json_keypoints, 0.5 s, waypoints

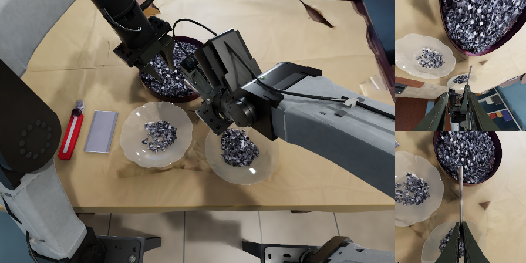R 314 -20 104, 44 20 -87, 69 -70 19, 8. L 361 91 165, -11 -36 -93, 72 -67 17, 36. Camera 59 1 549, 40 3 -92, 4 -100 -2
{"right": {"points": [260.2, -44.3, 208.5, 303.9, -10.1, 101.2, 323.3, -29.7, 106.5]}, "left": {"points": [374.5, 133.7, 276.5, 381.2, 72.2, 170.0, 341.3, 109.7, 160.4]}}

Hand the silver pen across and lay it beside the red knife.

{"right": {"points": [249.1, -37.3, 230.1, 299.1, 3.1, 128.2, 315.3, -11.4, 132.8]}, "left": {"points": [375.9, 119.7, 279.9, 384.9, 55.7, 175.1, 344.8, 91.1, 164.3]}}
